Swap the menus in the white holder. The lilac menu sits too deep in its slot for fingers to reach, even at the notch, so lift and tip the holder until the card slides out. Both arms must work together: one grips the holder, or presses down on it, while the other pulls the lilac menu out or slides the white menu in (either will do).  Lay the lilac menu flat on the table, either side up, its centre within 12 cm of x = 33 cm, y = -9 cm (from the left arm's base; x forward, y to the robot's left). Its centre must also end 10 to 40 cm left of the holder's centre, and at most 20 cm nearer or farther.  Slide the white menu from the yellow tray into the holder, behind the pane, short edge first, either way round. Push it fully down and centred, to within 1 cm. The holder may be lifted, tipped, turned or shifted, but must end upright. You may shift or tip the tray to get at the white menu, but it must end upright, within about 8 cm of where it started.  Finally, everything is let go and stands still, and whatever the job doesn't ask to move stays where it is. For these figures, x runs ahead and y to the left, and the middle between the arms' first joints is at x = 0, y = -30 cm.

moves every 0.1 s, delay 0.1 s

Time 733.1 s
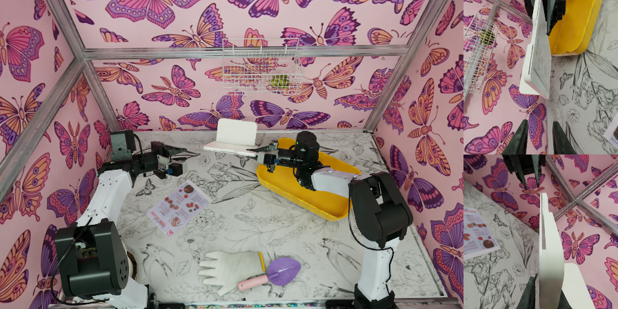C552 R518670390403508522510428569012 L470669382579537548497582442024

R506482460471508507490 L500503498
R508487462470509508490 L500503499
R510490464471510508490 L500502499
R513496469473510509490 L500503499
R515502472473510509490 L500503499
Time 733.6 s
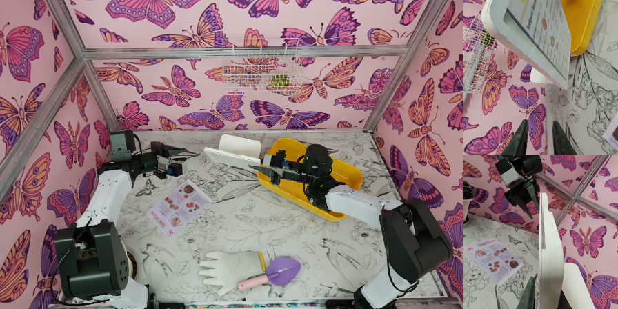C552 R520662372404507527521454586012 L470669382579537548497581442024

R516507474473510509490 L500502499
R517507473473510509490 L500503499
R515510476474510510490 L500502499
R514515479474510510490 L500502499
R511525486473510510490 L500502499
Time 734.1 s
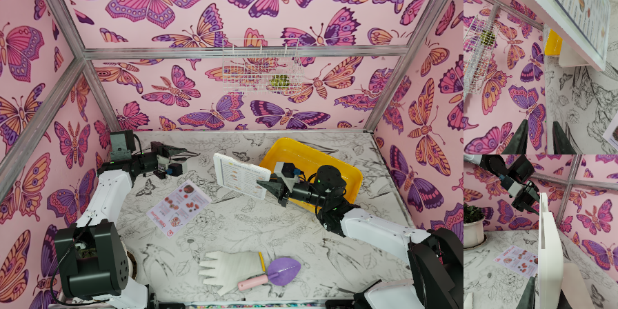C552 R526665360406507534533485593012 L470669382579537548497581442024

R509531491474510510490 L500502499
R507521497482508508490 L500502499
R506515499486507509490 L500502499
R505510501490506509490 L500502499
R504511499490506508490
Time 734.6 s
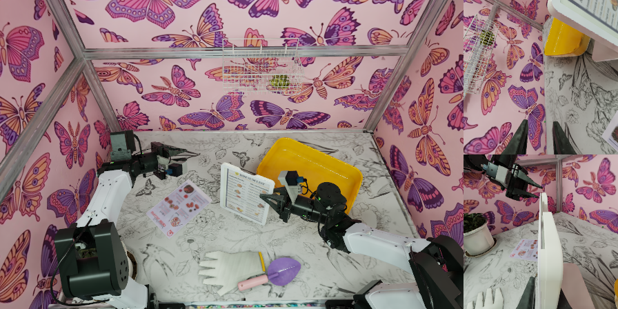C552 R530676355410511541543516589012 L470670381579537548497581441024

R503512499492504506490
R502513500494503504490
R501512502496502504490
R501512502498502503490
R501512501498501503490
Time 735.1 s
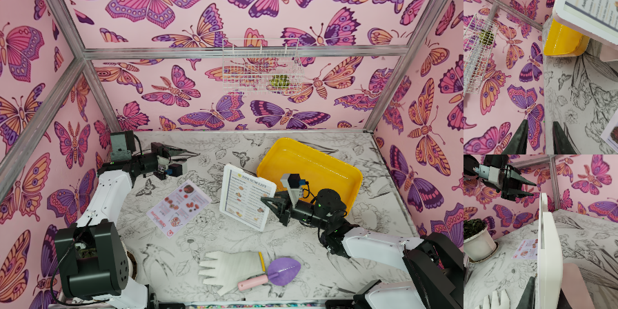C552 R530681355410511543544524586012 L470670381579537548497581441024

R501511500
R501510500
R501508501
R501506501
R501504501
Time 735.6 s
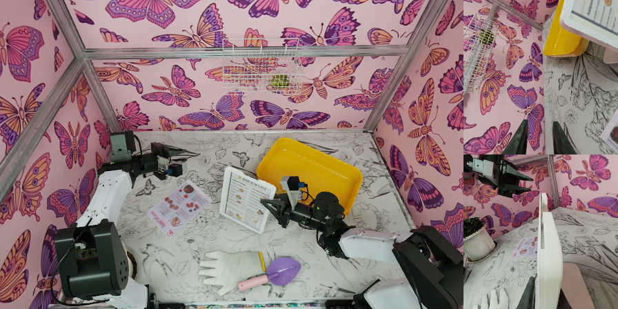C552 R530684355411511543545526586012 L470670381579537548498581441024

R501503500
R502504500
R502505500
R502505500
R502506500
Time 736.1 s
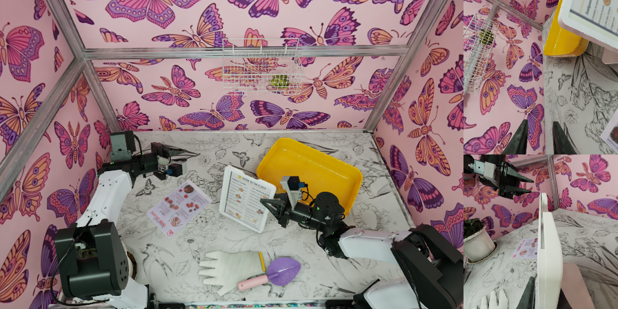C552 R530683355410510543544525586012 L470670381579537548498581441024

R501505500
R502505500
R502506500
R501505500
R501505500
R501506500
R502512500
R502519500
R502523500
R502523500
R502514500
R502507500502501503490
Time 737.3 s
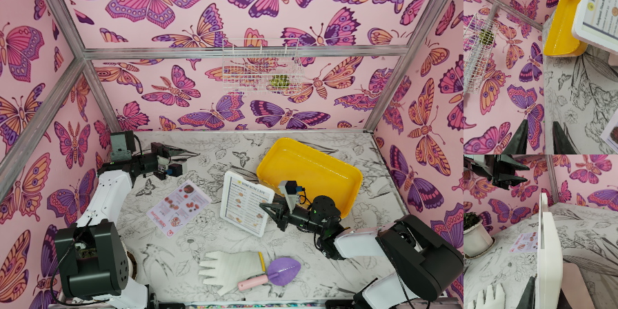C552 R530691355411512543545527585012 L470670381579537548498581441024

R502506499
R502508499
R502508499
R502509499
R502509499499501501540
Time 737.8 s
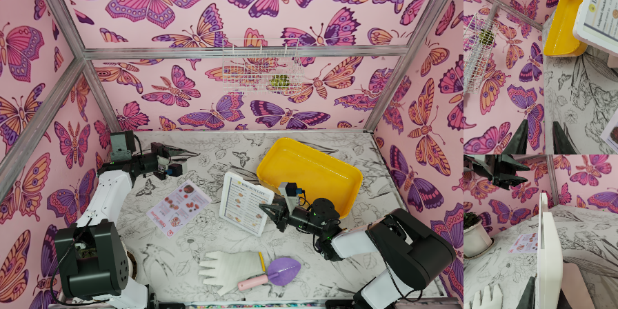C552 R530692355410510543544525586012 L470670381579537548498581441024

R502509499498501500540
R503514498495501498540
R503525496490501495521
R503529496488501494514
R504531496487501493505
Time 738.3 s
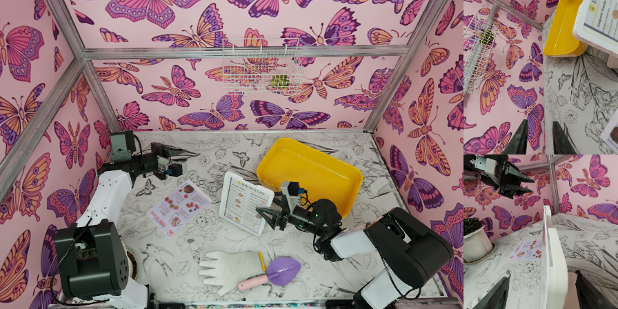C552 R530688355410503544543522587067 L470670381579537548498581441024

R508533495485501492500
R512534493485501492500
R523531486484501492500
R533531480484501492500
R538530477483500493500
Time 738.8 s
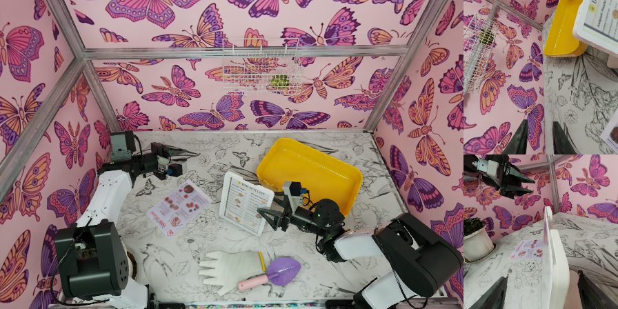C552 R533686354410505544544523587070 L470670381579537548498581441024

R535529476484499493500
R527528478484498493500
R520527480484498494500
R515524484485498494500
R513525487486498494500
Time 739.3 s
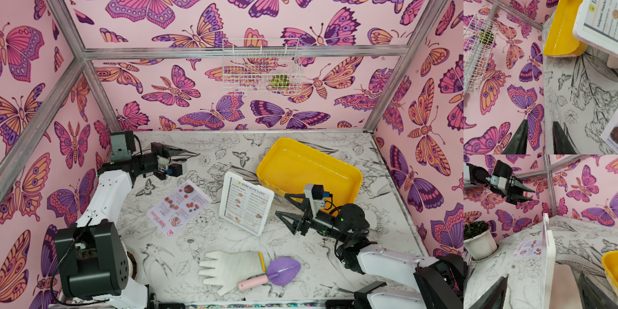C552 R544679348411503546545521587070 L470670381579537548498581441024

R512524489486498494500
R511522491487499495500
R508526493486499495500
R505530496486499495500
R503534498485499494500
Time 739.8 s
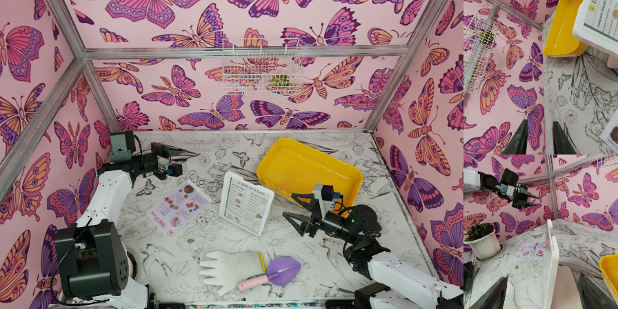C552 R547674345411501545544520588070 L470670381579537548498581441024

R503533499486500495500
R503532500486500495500
R503530500487500495500
R503529500487500495500
R503529500488500495500
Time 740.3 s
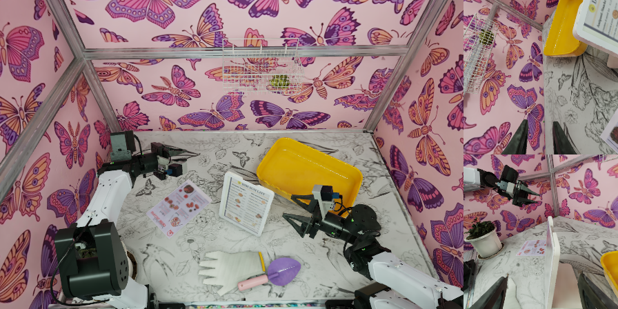C552 R547676345410503544543521588070 L470670381579537548498581441024

R503528500488501496500
R503527500488501496500
R503527501488501496500
R503527501488501496500
R503527501488501496500
R503527501488501496500
R503527501488501496500
R503525500489501496500
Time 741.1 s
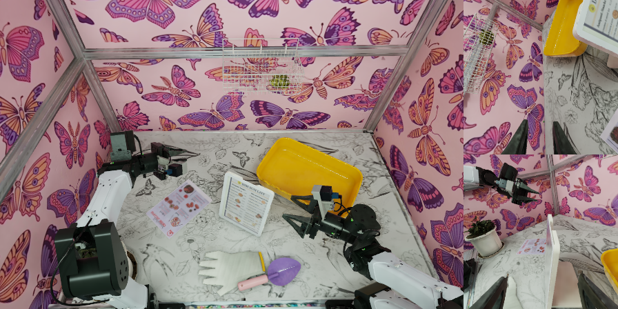C552 R547677345410505544544523587070 L470670381579537548498581441024

R502521499491500497500
R501515498494500498500
R501511498496500499500
R501510498496500499500
R501510498496500499500
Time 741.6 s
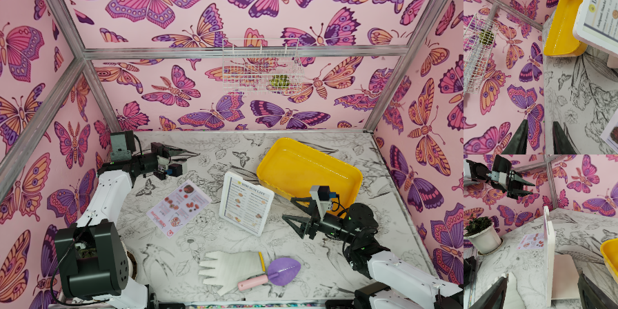C552 R548680345411509544545527585070 L470670381579537548498581441024

R501510498496500499500
R501510498496500499500
R501510498496500499500
R501509498497500499500
R501507498
R500504498
R500502499
R500502499
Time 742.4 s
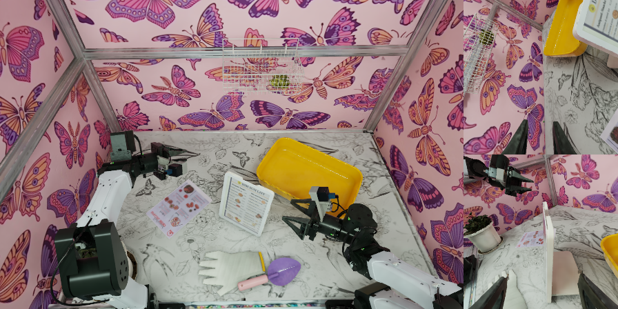C552 R548682345411511544545528585070 L470670381579537548498581441024

R500502499
R500502499
R500502499
R500502499
R500502499
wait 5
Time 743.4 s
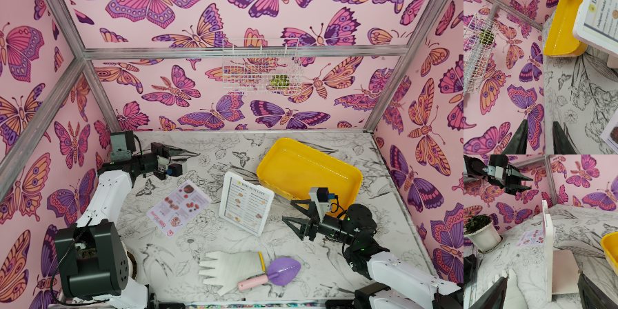C552 R548683345411511544545529584070 L470670381579537548498581441024

hold
hold
hold
hold
hold
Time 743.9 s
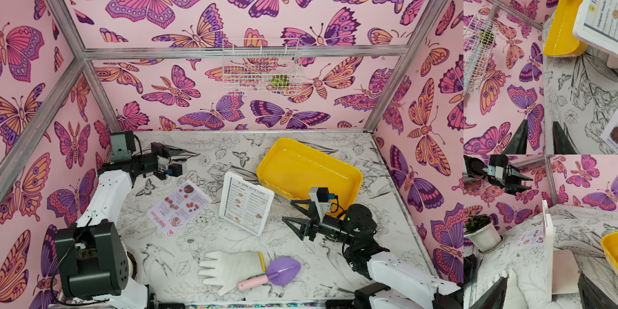C552 R548683345411511544545529584070 L470670381579537548498581441024

hold
hold
hold
hold
hold
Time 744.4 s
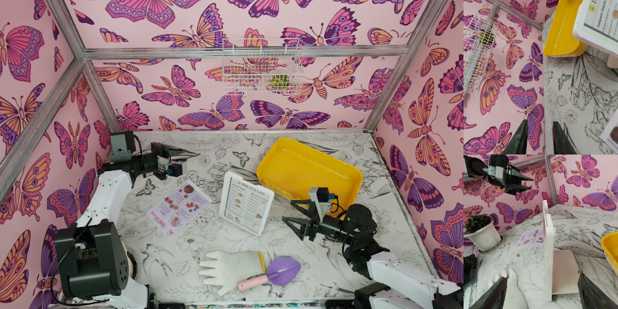C552 R548683345411511544545529585070 L470670381579537548498581441024

done
